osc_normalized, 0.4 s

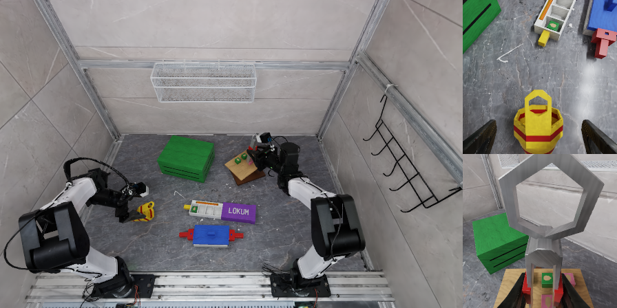R 450 -154 214, 74 64 -21, 65 -76 -2, 31. L 261 285 95, 17 -62 -77, -97 -26 0, 88. Camera -138 -54 877, 65 -1 -76, -1 -100 1

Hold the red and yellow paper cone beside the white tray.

[-0.001, -0.002, -0.011, 0.000, -0.003, -0.004, 0.39, 0.000, 0.000, 0.000, 0.000, 0.000, 0.000, -0.92]
